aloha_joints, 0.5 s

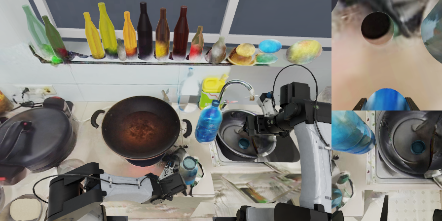R joints -12 78 98 -84 -7 -11, 277 -315 471, 44 3 -90, 2 -100 -3, 92. L joints -70 89 40 -22 -22 -47, 161 25 189, 46 -15 -88, -33 -94 -1, 40. Camera -102 48 988, 66 -2 -75, 0 -100 3
[-1.224, 1.559, 0.696, -0.386, -0.390, -0.818, 0.43, -0.207, 1.363, 1.708, -1.473, -0.123, -0.184, 1.00]

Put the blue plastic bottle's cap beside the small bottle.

[-1.222, 1.579, 0.649, -0.398, -0.369, -0.820, 0.00, -0.207, 1.363, 1.708, -1.473, -0.123, -0.184, 1.00]
